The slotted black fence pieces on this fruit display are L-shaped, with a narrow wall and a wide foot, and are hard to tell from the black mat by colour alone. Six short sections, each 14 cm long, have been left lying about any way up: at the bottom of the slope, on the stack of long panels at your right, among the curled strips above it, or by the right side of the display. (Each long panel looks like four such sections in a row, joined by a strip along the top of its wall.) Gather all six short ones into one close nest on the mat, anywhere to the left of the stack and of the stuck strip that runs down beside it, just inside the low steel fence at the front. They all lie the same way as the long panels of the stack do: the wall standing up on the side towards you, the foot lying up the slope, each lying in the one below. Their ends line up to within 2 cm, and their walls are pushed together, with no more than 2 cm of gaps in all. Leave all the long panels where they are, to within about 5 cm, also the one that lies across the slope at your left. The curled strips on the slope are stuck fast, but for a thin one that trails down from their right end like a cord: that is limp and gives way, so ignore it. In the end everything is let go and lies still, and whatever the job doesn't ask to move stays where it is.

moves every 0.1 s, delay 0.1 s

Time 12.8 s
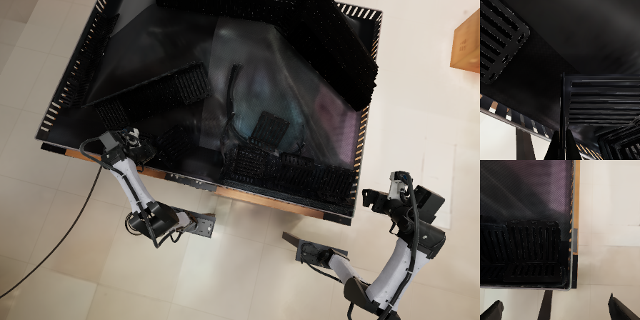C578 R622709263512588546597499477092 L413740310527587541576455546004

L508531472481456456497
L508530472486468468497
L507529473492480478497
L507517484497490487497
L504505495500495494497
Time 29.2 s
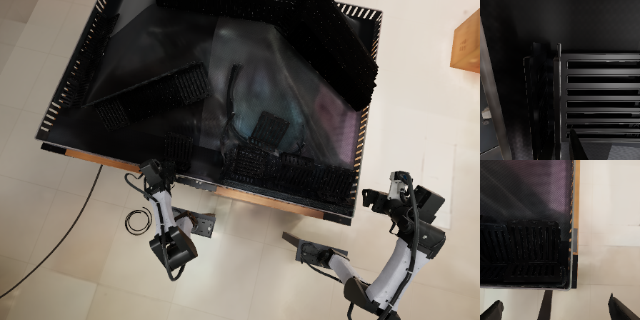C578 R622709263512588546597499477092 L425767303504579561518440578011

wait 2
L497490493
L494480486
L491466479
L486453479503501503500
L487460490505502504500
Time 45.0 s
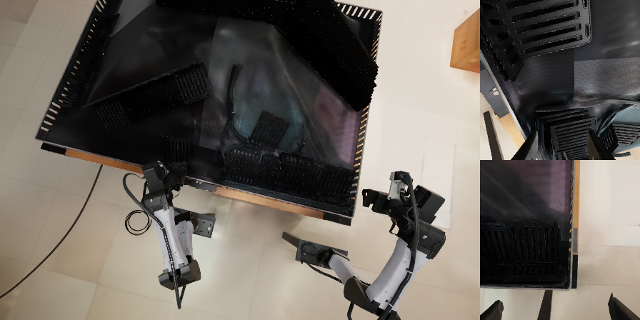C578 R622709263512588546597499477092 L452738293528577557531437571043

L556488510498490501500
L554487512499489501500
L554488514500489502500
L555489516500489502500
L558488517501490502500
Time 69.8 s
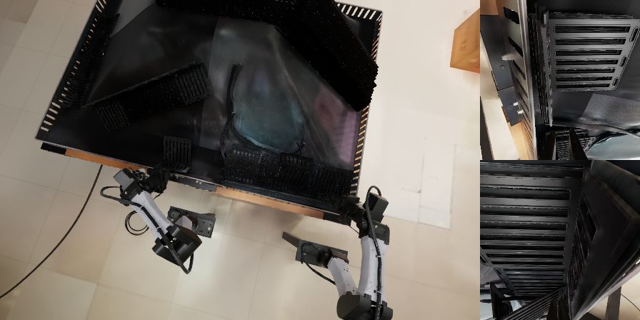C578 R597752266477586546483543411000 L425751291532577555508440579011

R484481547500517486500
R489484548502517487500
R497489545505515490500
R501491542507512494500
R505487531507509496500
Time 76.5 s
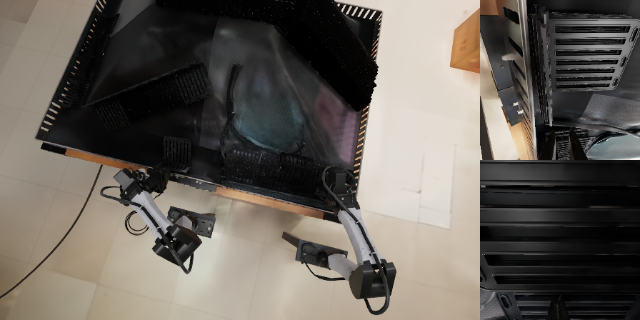C578 R588761287496588547478545413000 L425751291532577555508440579011

R504505497501503499500
R506505496501503499500
R510505496500503499500
R513505495
R517503498
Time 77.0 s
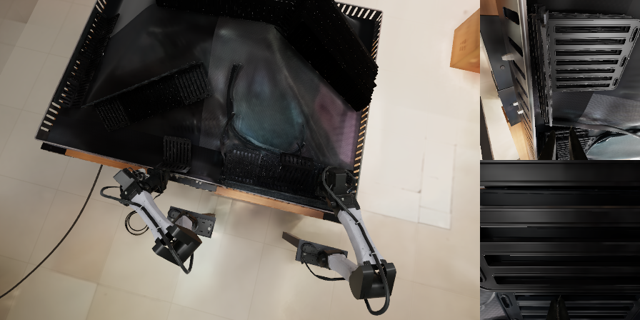C578 R588761287494588547477545413000 L425751291532577555508440579011

R520502500500503497500
R524501502500503495500
R527499505501504494500
R529498507501505493500
R529497508500505493500
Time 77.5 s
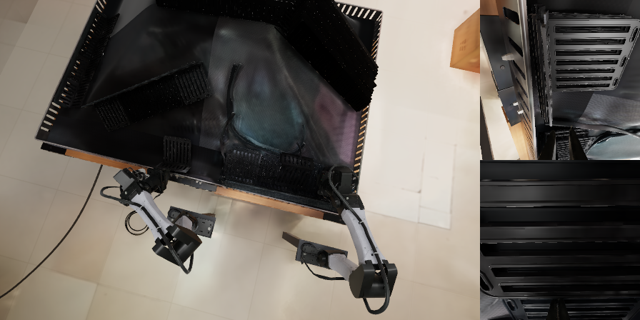C578 R590761287490588547477544413000 L425751291532577555508440579011

R530496509500505493500
R530496509501505493500
R534495511502506491500
R537494513502507490500
R540492514503507489500
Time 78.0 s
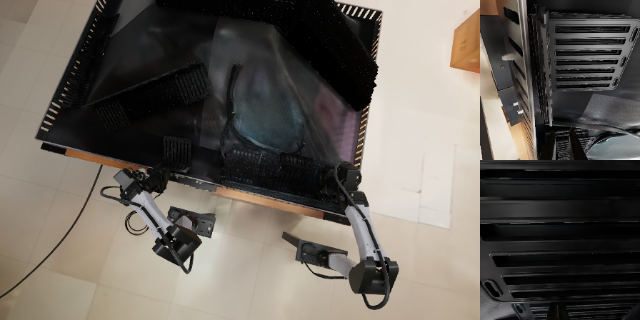C578 R592760289484588544478540411000 L425751291532577555508440579011

R542492515503508488500
R540493513503509487500
R538494511504509486500
R535495507503509487500
R535495506503510487500
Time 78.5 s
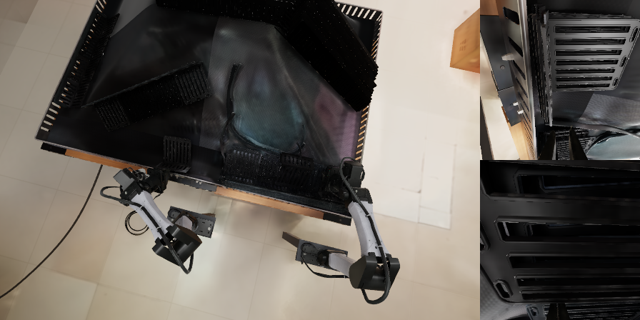C578 R594759291483588544479541411000 L425751291532577555508440579011

R534495506503510487500
R534495506503510487500
R535495506503510487500
R535495506503510487500
R534495506503510487500
R534495506503510487500
R535495506503510487500
R534496506503510487500
R534495506503511487500
R500500500500500500500
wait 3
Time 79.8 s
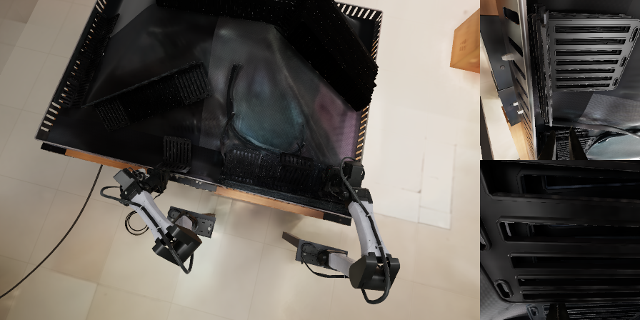C578 R594759291482588544479541411000 L425751291532577555508440579011

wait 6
R501499500500504493500
R501498499499507487500
R503498499498511481500
R504497499498514479500
R506496499499513483500
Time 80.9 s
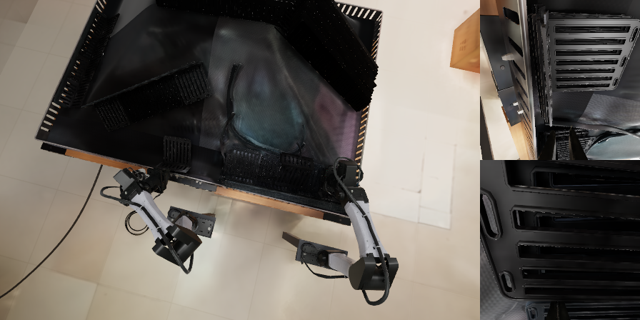C578 R594759291499590543482542411000 L425751291532577555508440579011

R508495500500511488500
R510495501501508493500
R512494502501506496500
R513494503501505498500
R514493504501505498500
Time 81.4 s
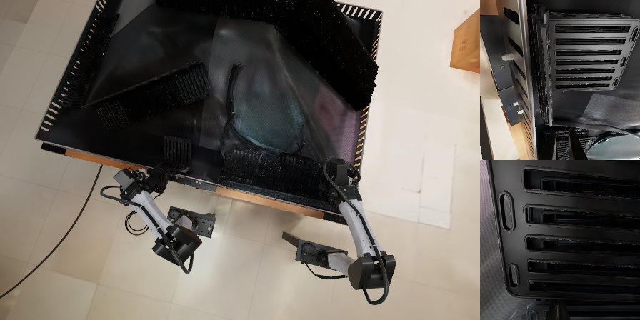C578 R594759291509590542481543411000 L425751291532577555508440579011

R514493504501505498500
R513494503501505498500
R513495502502504497500
R513495501502504497500
R513495501502504497500
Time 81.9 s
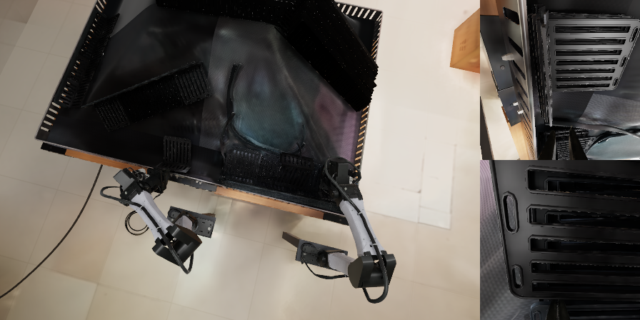C578 R595758292508591541480542411000 L425751291532577555508440579011

R513495501502504497500
R513495501502504497500
R513495501502504496500
R513495501502504496500
R513495501501504496500
R513495501502504496500
R513495501502504496500
R513495501501504496500
R507496500501504496500
R501498499502504496500
R500500495502504496500
R498503491501504497500
R496507483500503498500
R495510479
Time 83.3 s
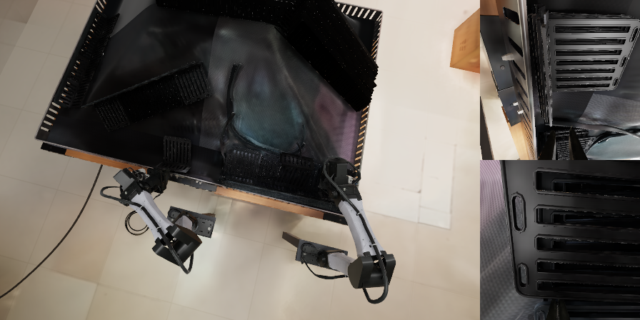C578 R595758292511589544480546413000 L425751291532577555508440579011

R495510479
R495508483497502501500
R496506487497501501500
R496506487
R496506487
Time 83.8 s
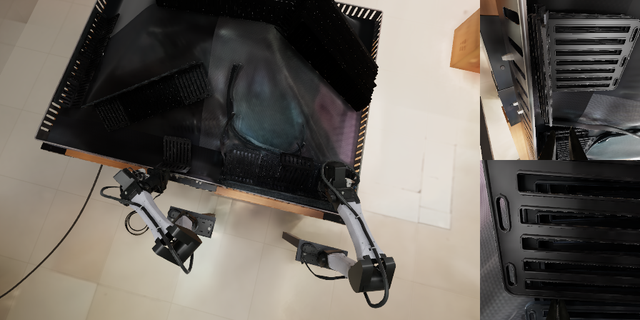C578 R595759290512589544480546414000 L425751291532577555508440579011

R496506487
R496505490
R497503494
R497502496
R498501498
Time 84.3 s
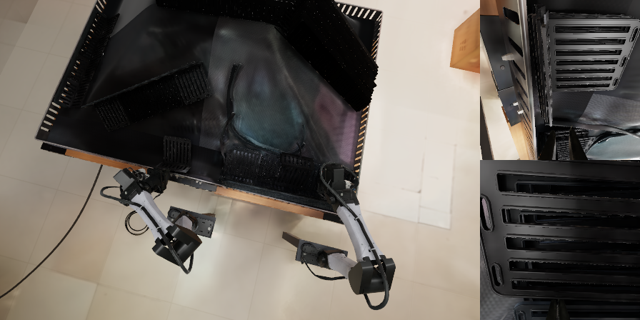C578 R594760288513589543479545413000 L425751291532577555508440579011

R498500499
hold
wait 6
R499498499
R499497498
R499497498
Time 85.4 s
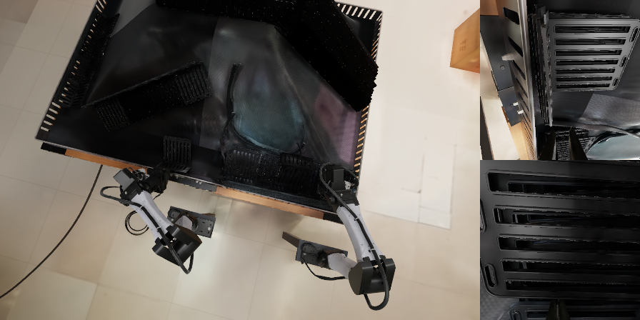C578 R594761287513590542479543412000 L425751291532577555508440579011

R499497499
R502496503
R505495504
R506494506
R509493507
R512492509
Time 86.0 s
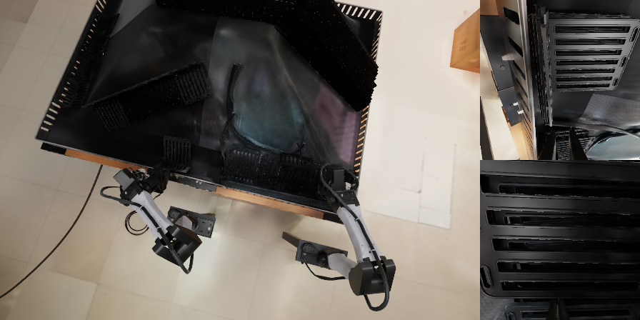C578 R594761286511591541478542412000 L425751291532577555508440579011

R515491511
R518490513503501497500
R519490515503501497500
R520489516503500497500
R520489517503500497500
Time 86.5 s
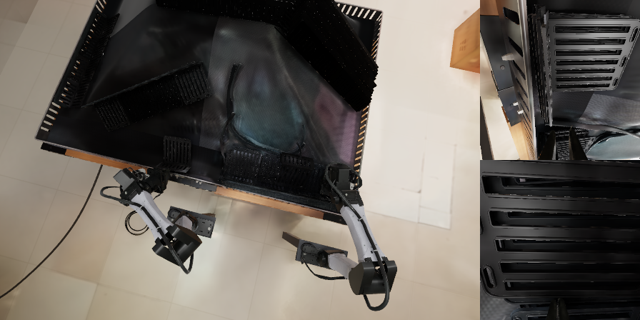C578 R597760286509591540477541412000 L425751291532577555508440579011

R519490518503500496500
R519491519503500496500
R520491520503500496500
R522490521503500496500
R524490522503501495500
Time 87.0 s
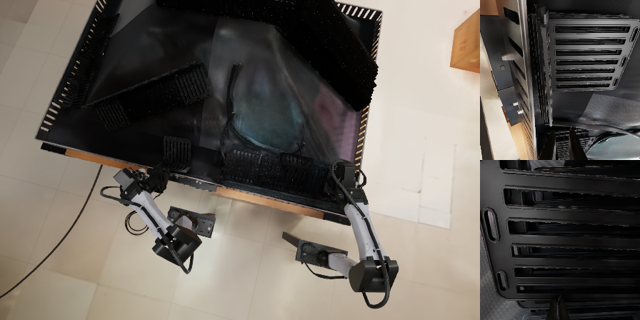C578 R600759288508592539477540411000 L425751291532577555508440579011

R525490522504501495500
R522491520504502495500
R520492519504502494500
R517492517504502494500
R517493517504502494500
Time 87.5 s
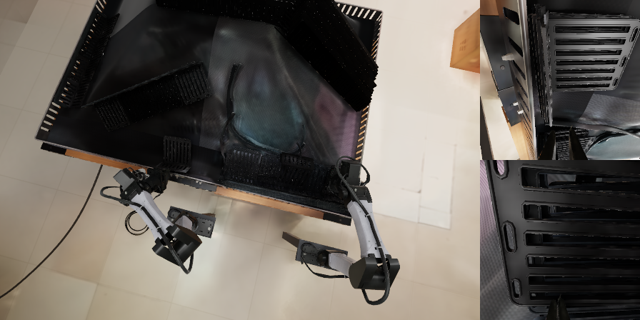C578 R602758289507592539478539411000 L425751291532577555508440579011

R517493517504502494500
R517493517504503494500
R516493516504503495500
R516493515505503495500
R516493515505503495500
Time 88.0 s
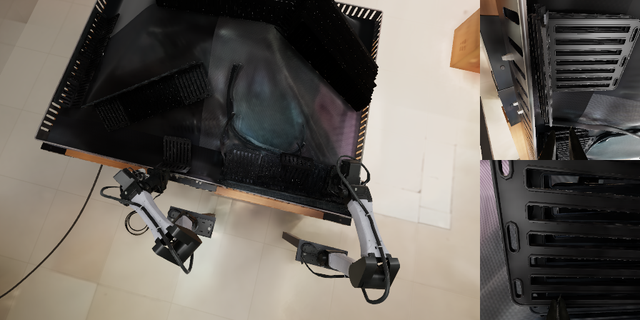C578 R602758289507592539479539410000 L425751291532577555508440579011

R515494515504503495500
R515494514504503495500
R515494514504503495500
R515494514504503495500
R515494514504503495500
R515494514504503495500
R514494514504503495500
R515494514504503495500
R514494514504503495500
R514494514504503495500
R514494514504503495500
R500500500500500500500
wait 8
R501485491501499503500
R502469481502498506500
R508454465506495514522
R507441460513490521522
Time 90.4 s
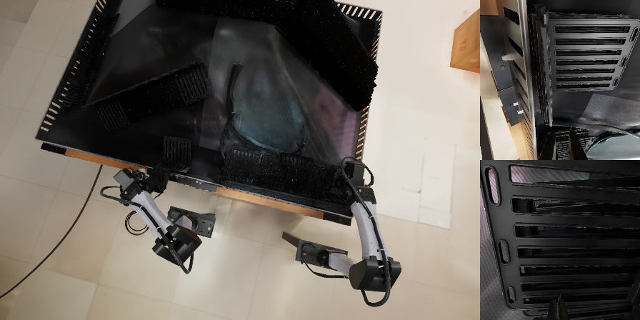C578 R607754282505594535475535410008 L425751291532577555508440579011

R512449452516485527514
R513463449516480531500
R514479450517477532500
R514483457521475531500
R519490473525476523500
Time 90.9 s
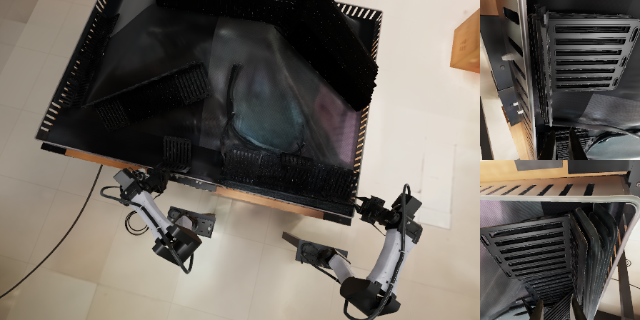C578 R621745253467586538462525411022 L425751291532577555508440579011

R527498485528479514500
R520508500525483504500
R512516510521488499500
R501507514516492498500
R493500510510496502500
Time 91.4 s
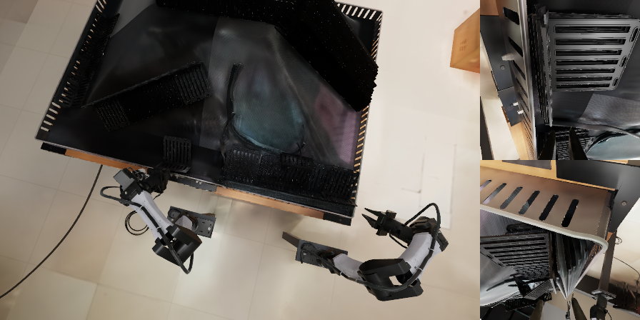C578 R630751248452575546473537411022 L425751291532577555508440579011

R492495509508498503500
R493494509507499503500
R492494508507499504500
R492494508507499504500
R494495507506500503500
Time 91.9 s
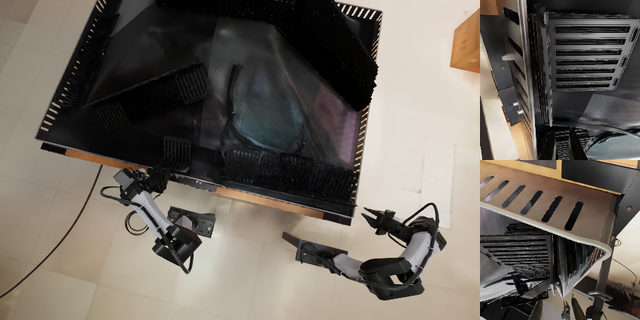C578 R630751249451573547474539412022 L425751291532577555508440579011

R496496505504500502500
R497497504503500502500
R498498502
hold
hold
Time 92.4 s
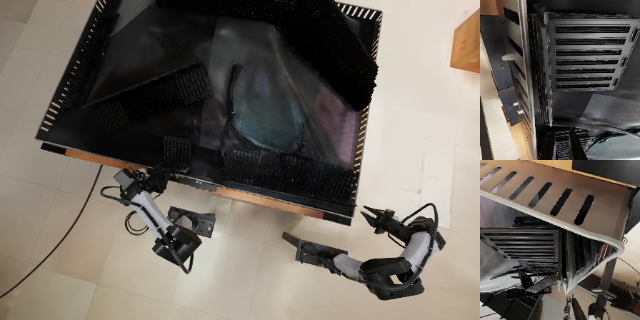C578 R629750250449570551473543414022 L425751291532577555508440579011

hold
hold
R500511505
R500520510
R496524513
R491523512497502503500
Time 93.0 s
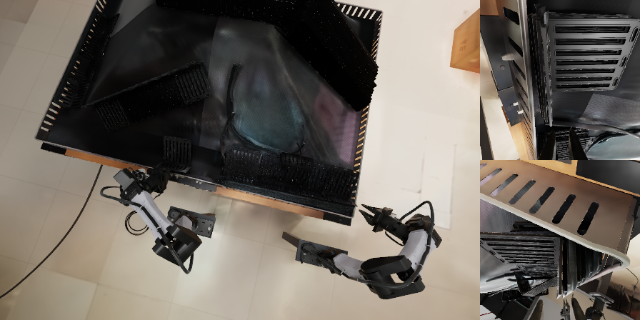C578 R628755253450570551477545414022 L425751291532577555508440579011

R489514509497503503500
R489506505497504504500
R489500503497503505500
R489499504498502504500
R491496508498501504500
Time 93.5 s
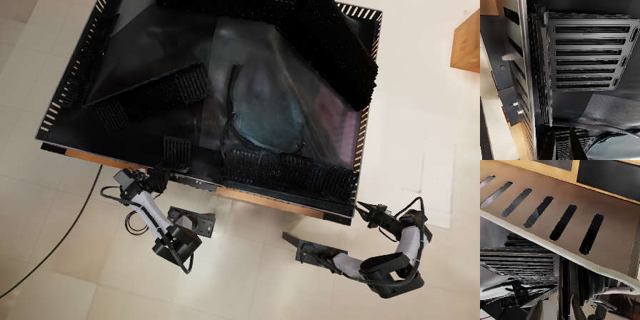C578 R627759255451571551475545414022 L425751291532577555508440579011

R491493511499500504500
R493490515499500503500
R495487518
R502486516500503502500
R505486515500503501500
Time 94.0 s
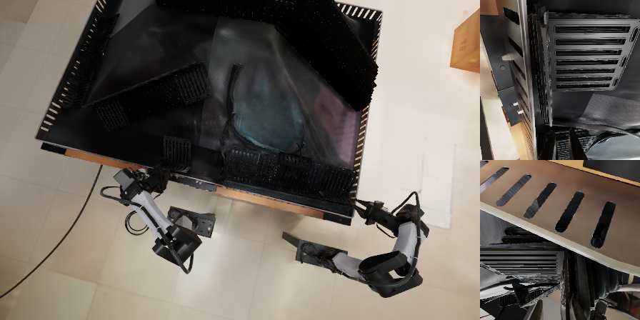C578 R624757259449571548476542413022 L425751291532577555508440579011

R505490509501503501500
R506493503501503500500
R506494502
R505495502
R505495503
R505495502
R505494502
R505495502
R505495503
R504495502
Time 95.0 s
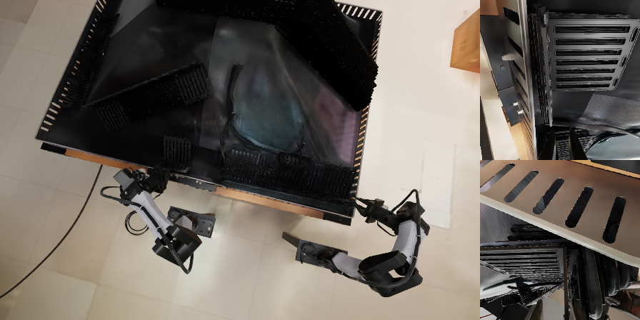C578 R624756260448570549475542413022 L425751291532577555508440579011

R504495502
R504496502
R502497501
hold
hold
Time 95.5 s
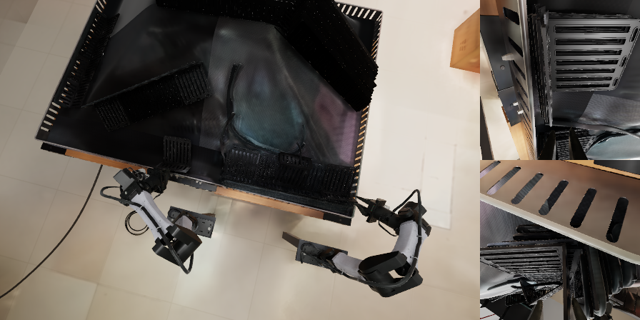C578 R625755260449570550474543413022 L425751291532577555508440579011

hold
R498500501499496499500
R496501501499492497500
R493503502499491497500
R489508502498492497500
R487510502497494498500
R486510501497495499500
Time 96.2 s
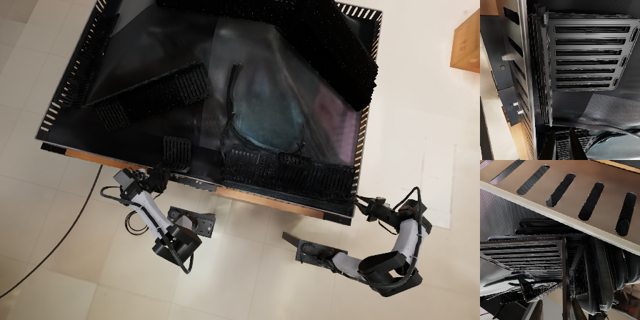C578 R623754262448571548478544413022 L425751291532577555508440579011

R489510499497497500500
R492510497497498500500
R493509495497499500478
R493509495497499500478
R492509495497498500494
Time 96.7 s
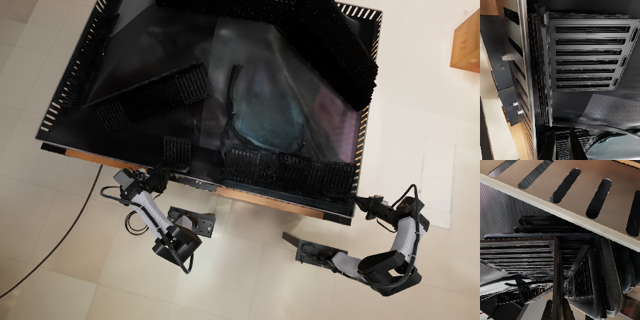C578 R622754263448571547481544412005 L425751291532577555508440579011

R493509495497498500500
R493508495497498500500
R494507495497499501500
R495507496497499501497
R496507497497499501497
